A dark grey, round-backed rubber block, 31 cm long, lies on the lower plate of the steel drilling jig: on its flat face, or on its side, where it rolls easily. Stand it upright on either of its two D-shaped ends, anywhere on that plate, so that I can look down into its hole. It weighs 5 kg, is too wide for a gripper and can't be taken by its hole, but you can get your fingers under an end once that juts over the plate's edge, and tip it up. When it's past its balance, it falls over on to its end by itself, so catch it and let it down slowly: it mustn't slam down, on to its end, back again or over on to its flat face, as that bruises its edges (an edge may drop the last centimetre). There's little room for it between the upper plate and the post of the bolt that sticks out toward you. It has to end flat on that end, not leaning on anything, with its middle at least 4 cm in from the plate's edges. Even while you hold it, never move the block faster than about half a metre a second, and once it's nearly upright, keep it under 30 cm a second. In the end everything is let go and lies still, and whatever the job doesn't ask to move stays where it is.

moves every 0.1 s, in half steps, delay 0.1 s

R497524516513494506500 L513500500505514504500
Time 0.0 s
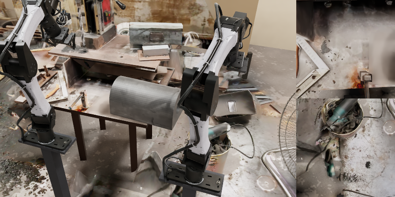C535 R575636485516587546594500467092 L411636545519587546593498464091

R494548530525488513500 L526500498510528508500
R486566535534480518500 L539498499516542510500
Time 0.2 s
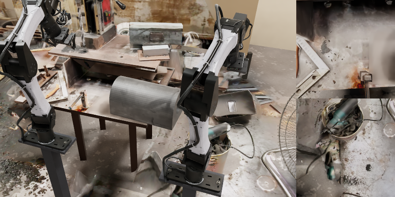C535 R577640488515585551595503468092 L412637545520587545592500461091

R474566538537474521500 L542494495519548511500
R469562540540468520500 L543490492521550512500
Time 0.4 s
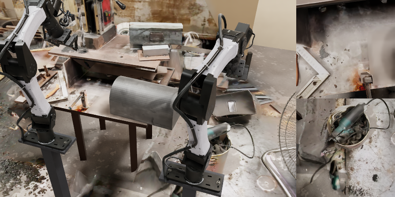C535 R577647491510580560595510472092 L415637546522586547587504451091

R467562541542466519500 L546490488522552510500
R465564539541462516500 L548490489520552509500
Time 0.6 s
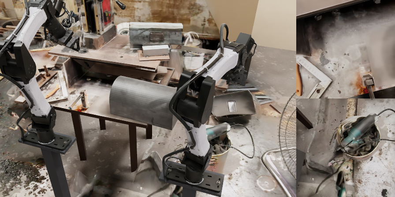C535 R577654495503573568597515479092 L418637546525584548580510441091

R462562536542462514500 L548492489520554509500
R461560533540460512495 L548492491520554509500
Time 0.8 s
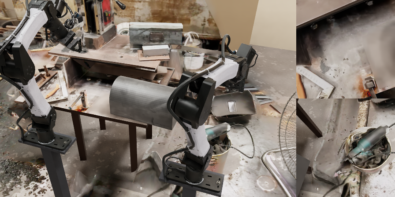C535 R576660499496565576598519489092 L422637546529583548572514432091

R460562529538458511495 L548492489520554509500
R458566524537456509500 L551490488522554510500
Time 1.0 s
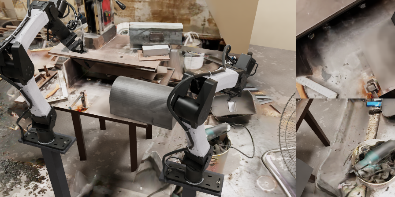C535 R575665502489556582598520499088 L425637546532582548563519425091

R455572520535456508500 L551490488522554510500
R449572514533456507500 L549490487522554510500
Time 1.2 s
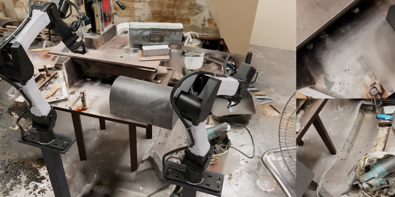C535 R574671504481547586598519511088 L429636546536580548552525418091

R448570510532456507500 L547490487520554509500
R446570504530456506500 L549490487520554509500
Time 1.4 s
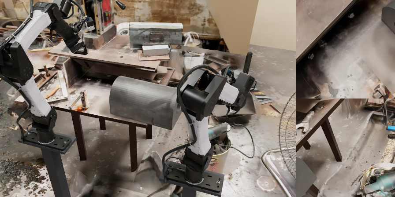C535 R571677506473539588596517522088 L432636545539579547541530414091

R442572501528456505500 L550492490520556509500
R437572497526456505500 L551494492520556509500
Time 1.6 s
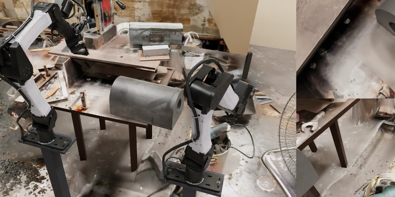C535 R569684508465532588594513533088 L435635545543578545529536411091

R434574496524456504500 L553496495520554509500
R443548493516466503500 L540494495515542505500
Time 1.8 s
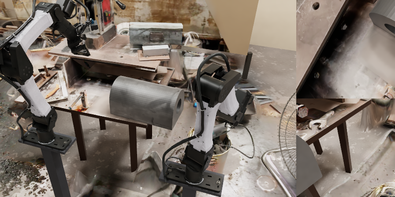C535 R566690509457526587590510542088 L438636545546578543517540410091

R442548491513466505495 L539492492513540505500
R443548493520466498495 L541490493515540505500
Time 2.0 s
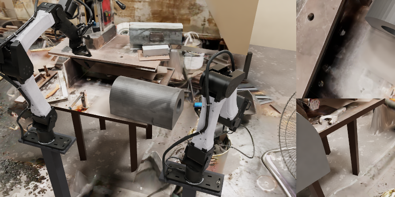C535 R563694508452523584587508548085 L440636544547578541508543410091

R446552492516470501500 L540488495514536503500
R441558486512470502500 L537482496516536501500
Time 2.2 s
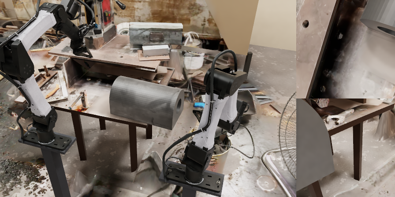C535 R560699509446519582584504554083 L443637544549579538499544410091

R439560485512470502500 L539478497516538501500
R439566485515470501500 L542476495516538501500
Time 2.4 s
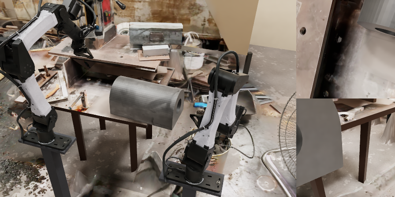C535 R556704508441517579580502559083 L445637544550578537492547412091

R441566482515472501500 L540480495516538501500
R441564480512472502500 L539480492516538501500
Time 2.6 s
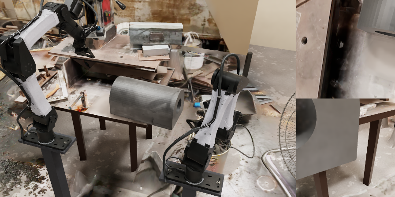C535 R552710507437514576577499564083 L447637544552578535484549414091

R447558482510474501500 L536480493515536501500
R456544487510478501500 L532480494513530498500
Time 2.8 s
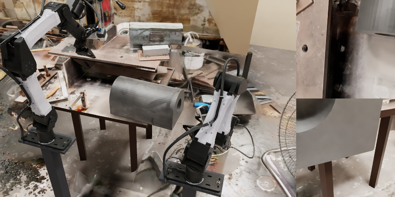C535 R548716506432513573573498568083 L449637544553578533476551418091

R472520490508484501500 L537482492515536501500
R481506493504490501500 L544482490516544503500
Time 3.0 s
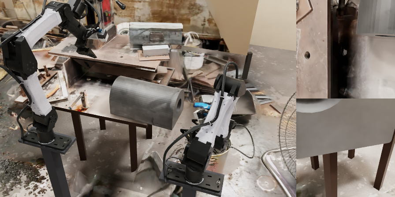C535 R546719505430512571571497571083 L451637544554578532471553421091

R489498496504492499500 L548482491518548504500
R489498496504492501500 L546484490518546504500
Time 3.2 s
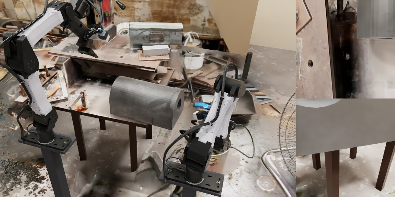C535 R546719505430512570570496571083 L454637544555578529461555426091

R489496496504492501500 L540484488516540501500
R490496499504494501500 L529482489511530499500
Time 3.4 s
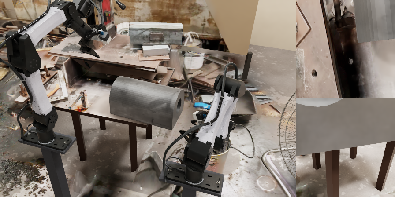C535 R546719505429512570570496571083 L457637543556579526453556432091

R491498497 L525482490509526499500
R494500498 L529482491509526499500
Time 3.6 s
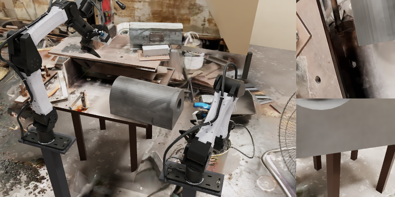C535 R545719505428511569569494572083 L457636543556579525449557436091

R497502497 L530484491509528499500
L530486491509528499500
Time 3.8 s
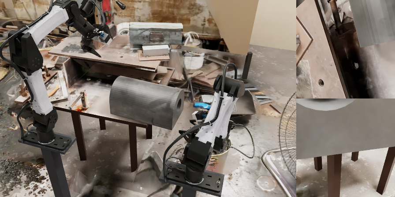C535 R545719505428510569568494573083 L459636543557579523445557440091

L527486490509524499500
L523486489506518496500
